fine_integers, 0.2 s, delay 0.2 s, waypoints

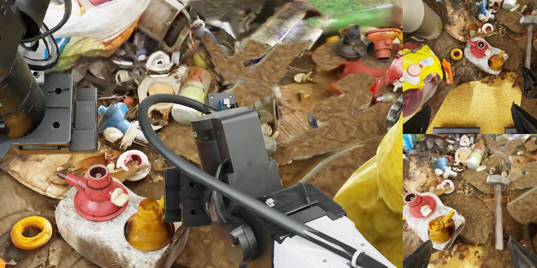R 328 -83 218, 78 5 -62, 7 -100 1, 88. L 276 113 348, 48 -1 -88, 0 -100 1, 92. Camera -125 -2 735, 72 -10 -69, -7 -100 6
32833,-8311,21784,-28127,-1083,-13519,8841,27590,11278,34799,30288,15,7793,9180

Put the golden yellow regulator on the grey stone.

done
